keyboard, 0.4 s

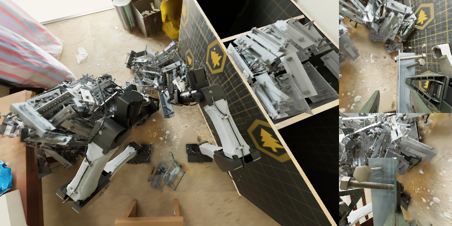R 1 483 189, -78 63 5, 63 76 14, 2. L -72 444 167, 40 68 62, 74 -64 22, 43. Camera 774, 0 97 25, 100 -1 0

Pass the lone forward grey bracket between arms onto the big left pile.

R> a1 r1 x2 L> d6 f12 w11 i2 l1 x2
